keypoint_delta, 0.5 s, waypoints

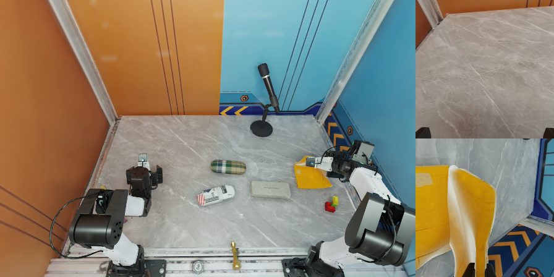R 479 747 518, -2 71 71, 8 -70 71, 8. L -274 807 521, -20 39 90, 98 14 16, 93. Camera 873, 0 76 65, 100 0 0

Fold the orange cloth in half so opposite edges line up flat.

R506556431497418565495421540 L500500500
